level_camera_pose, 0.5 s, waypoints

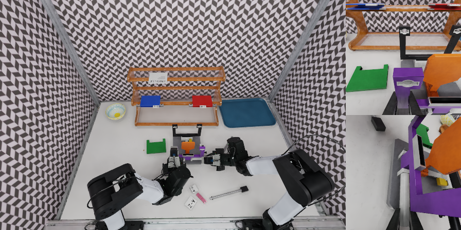R 141 839 404, -77 55 32, 1 -49 87, 14. L -11 782 399, 0 26 97, 100 0 0, 16. Camera 875, -2 77 64, 100 2 0
R535710351423555532501451587014 L497696350500526597600500500016

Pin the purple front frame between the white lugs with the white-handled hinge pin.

R537709350423555532501451587036 L497696350500526597600500500000
